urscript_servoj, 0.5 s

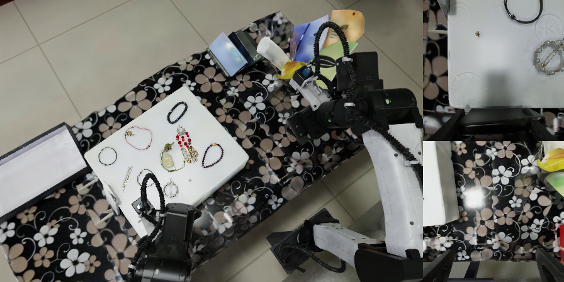R joints -29 77 83 -75 -12 -27, 265 -338 236, 41 1 -91, 1 -100 0, 94. L joints -42 74 56 -52 -19 -43, 245 89 126, 45 4 -89, 9 -100 0, 65. Camera 162 6 837, 28 -19 -94, -55 -83 1
servoj([-0.5060, 1.3386, 1.4513, -1.3095, -0.2041, -0.4718]) # right
rq_move(1) # right
servoj([-0.7258, 1.2965, 0.9746, -0.9122, -0.3347, -0.7527]) # left
rq_move(80) # left

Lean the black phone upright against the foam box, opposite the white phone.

servoj([-0.8882, 1.3175, 1.2507, -1.0699, -0.2937, -0.6974]) # left
rq_move(190) # left
